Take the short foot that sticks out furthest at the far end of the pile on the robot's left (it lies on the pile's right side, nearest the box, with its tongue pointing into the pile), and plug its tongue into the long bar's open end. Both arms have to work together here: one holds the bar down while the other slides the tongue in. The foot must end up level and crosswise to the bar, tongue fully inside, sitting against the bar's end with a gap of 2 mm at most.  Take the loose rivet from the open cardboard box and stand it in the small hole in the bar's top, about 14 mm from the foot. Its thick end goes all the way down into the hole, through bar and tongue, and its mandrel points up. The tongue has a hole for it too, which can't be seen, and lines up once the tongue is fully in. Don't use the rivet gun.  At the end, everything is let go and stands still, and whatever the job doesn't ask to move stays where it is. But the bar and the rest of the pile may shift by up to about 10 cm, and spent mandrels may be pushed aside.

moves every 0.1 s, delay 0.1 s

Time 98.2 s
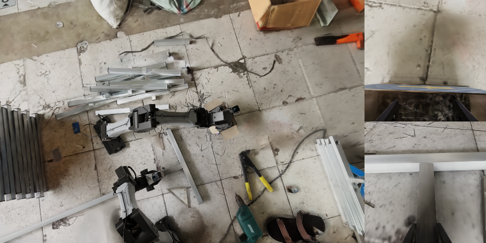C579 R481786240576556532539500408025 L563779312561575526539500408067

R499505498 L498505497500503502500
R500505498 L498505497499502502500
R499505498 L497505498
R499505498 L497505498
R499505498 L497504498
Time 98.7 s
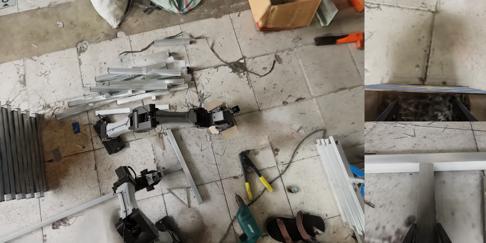C579 R481786240576556532539500408025 L563779311562575525538499407067

R499505498 L497504499500501502460
R499505498 L498503499500501502460
R499505498 L497502501500499502467
R500505498 L498500503501498502488
R500505498 L498499504501497501494
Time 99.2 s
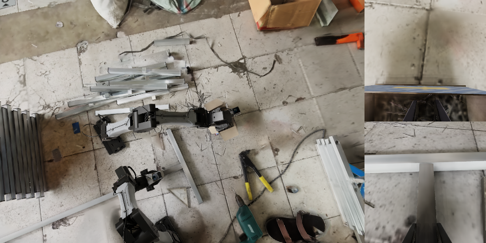C579 R481786240576556532539500408025 L563780310562575521534498406020

R499505498 L498497505501497501500
R499505498 L499497505501497501500
R499505498 L499496505500497501500
R499505498 L498493505500497501500
R499505498 L498489505500497501500
R499505498 L497481505501496501500
R500505498 L497472504501496500500
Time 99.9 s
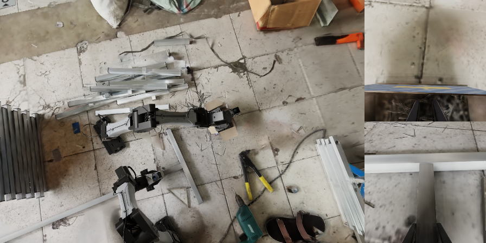C579 R481786240576556532539500408025 L563780310561576521534499406017

R500505498498501502490 L497462503501496499500
R499505498 L498452503501496497500
R499505498 L499446502500497496500
R499505498 L501441501500498495500
R499505498 L504443497497502495500
